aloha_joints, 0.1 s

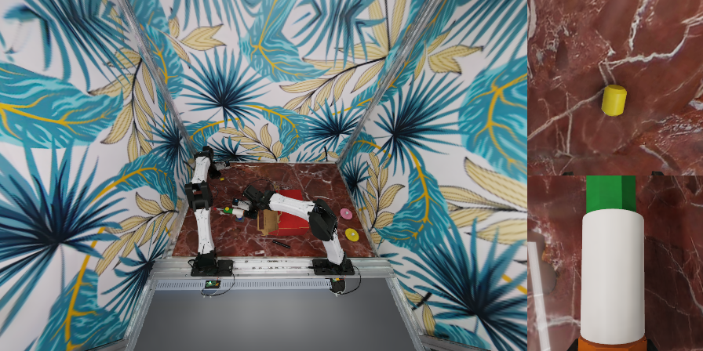R joints 57 121 98 -38 -10 -21, 256 147 96, 9 49 -87, 98 -18 0, 33. L joints 9 143 139 -71 7 70, 539 366 92, 26 -6 -96, -86 -47 -20, 44. Camera -105 62 890, 63 -2 -78, -1 -100 2
[0.155, 2.493, 2.432, -1.243, 0.116, 1.219, 0.48, 0.996, 2.117, 1.702, -0.668, -0.172, -0.358, 0.36]

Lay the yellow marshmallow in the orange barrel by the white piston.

[0.153, 2.539, 2.446, -1.207, 0.146, 1.325, 0.37, 0.993, 2.123, 1.706, -0.663, -0.182, -0.363, 0.00]
